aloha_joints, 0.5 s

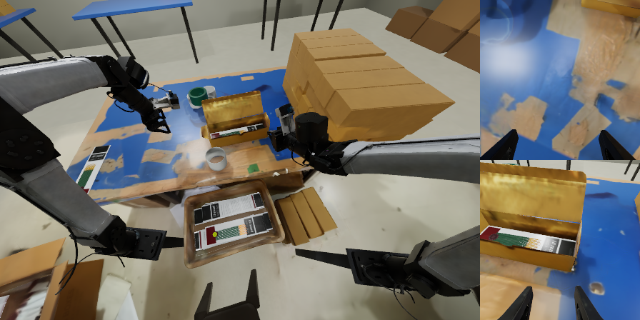R joints 42 109 59 25 11 5, 413 -70 129, 79 45 -43, 50 -87 0, 43. L joints 1 113 98 -62 7 59, 430 387 135, 23 -11 -97, -85 -52 -14, 83. Camera 31 17 528, 52 8 -85, 8 -100 -4
[0.016, 1.968, 1.705, -1.080, 0.118, 1.038, 0.87, 0.734, 1.907, 1.029, 0.432, 0.195, 0.085, 0.46]

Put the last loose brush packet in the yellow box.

[0.187, 1.882, 1.603, -1.022, 0.169, 1.032, 0.92, 0.734, 1.907, 1.029, 0.432, 0.195, 0.085, 0.45]
